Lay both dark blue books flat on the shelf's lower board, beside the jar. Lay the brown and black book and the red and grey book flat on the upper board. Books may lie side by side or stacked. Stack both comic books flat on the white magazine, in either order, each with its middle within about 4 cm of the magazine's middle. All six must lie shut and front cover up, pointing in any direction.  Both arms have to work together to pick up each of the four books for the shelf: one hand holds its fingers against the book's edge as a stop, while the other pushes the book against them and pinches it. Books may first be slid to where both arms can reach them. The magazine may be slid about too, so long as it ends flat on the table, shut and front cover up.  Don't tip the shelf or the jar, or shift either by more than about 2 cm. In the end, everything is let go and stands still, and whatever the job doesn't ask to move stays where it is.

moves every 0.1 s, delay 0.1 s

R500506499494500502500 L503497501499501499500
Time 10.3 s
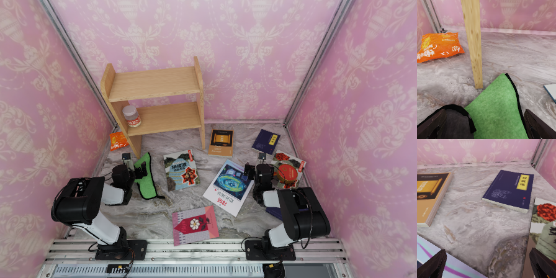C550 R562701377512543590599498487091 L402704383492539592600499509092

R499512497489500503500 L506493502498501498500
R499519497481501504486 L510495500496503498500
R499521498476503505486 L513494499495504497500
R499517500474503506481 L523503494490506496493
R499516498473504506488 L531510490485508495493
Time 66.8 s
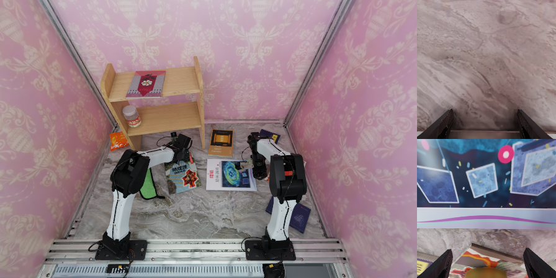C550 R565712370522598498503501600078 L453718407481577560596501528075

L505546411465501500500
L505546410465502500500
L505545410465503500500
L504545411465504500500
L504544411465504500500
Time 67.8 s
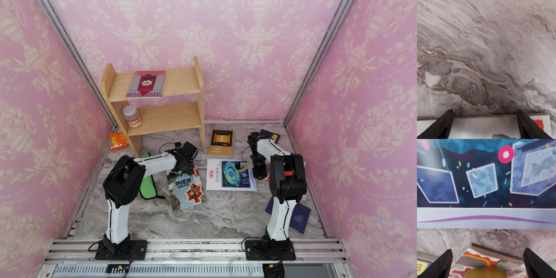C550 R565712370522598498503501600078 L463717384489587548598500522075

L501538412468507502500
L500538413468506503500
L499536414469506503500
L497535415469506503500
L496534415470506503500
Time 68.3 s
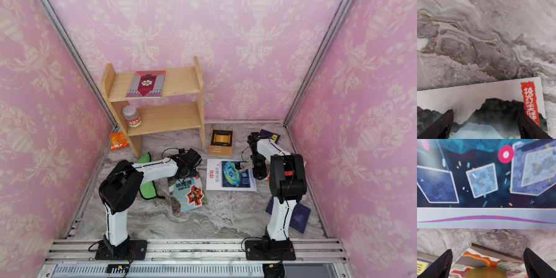C550 R565712370522598498503501600078 L468717371493590542599501514075

L495533416470506504500
L494533416470505504500
L492531418469505505500
L490530419469505505500
L492528428470505505500
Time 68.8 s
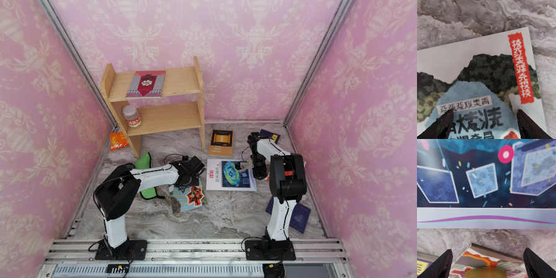C550 R565712370522598498503501600078 L472717359497593536600501506075

L495525435471505504500
L491526443471504505500
L489527448471504505500
L488525459476502505500
L487522468481500504500
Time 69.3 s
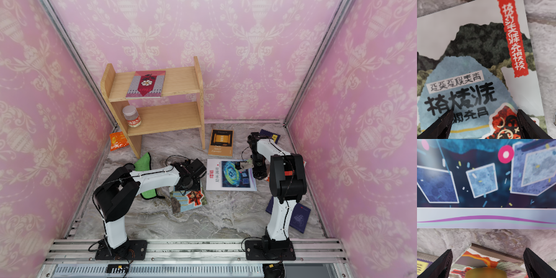C550 R565712370522598498503501600078 L473717353499596528600501502075

L489517478485500503500
L492513486489500502500
L494507489490500502500
L495502493491500501500
L495502493492499501500
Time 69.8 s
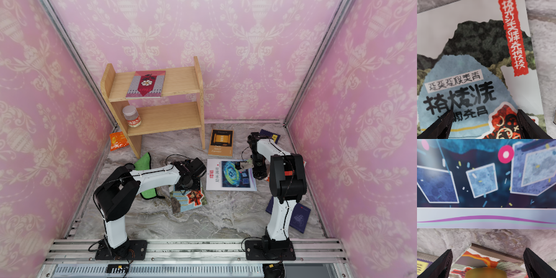C550 R565712370522598498503501600078 L474717353500597525600500502075

L496502493494500501500
L495504492496500502500
L495504492497499502500
L495504492497499503500
L494504493497499503500
L494504494497499503500
L493504494497499503500
L493504494497499503500
L493504494497499503500
L494504493497499503500
L494504494497499503500
L494504494497499502500
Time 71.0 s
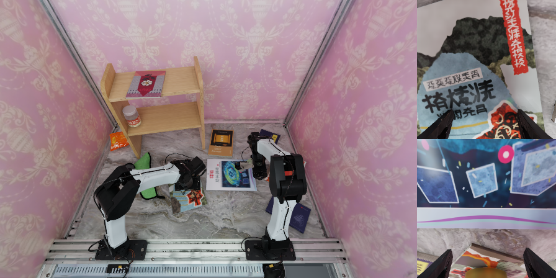C550 R565712370522598498503501600078 L474717353500597523600499503075

L494504494497499502500
L494504494497499502500
L495504494497500502500
L495504494497500502500
L495504494497500502500
L493498495495500503500
L491491496494500504500
L491489505494499503500
L490489516496497501500
L483495531496493501500
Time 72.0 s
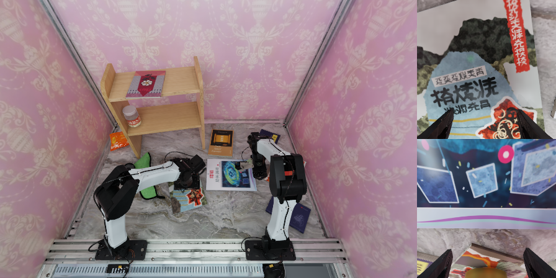C550 R565712370522598498503501600078 L472713355499598521600501504075

L477500539495491502500
L474501552495488502500
L472500558495486502500
L476499554496487501500
L480499546497489500500
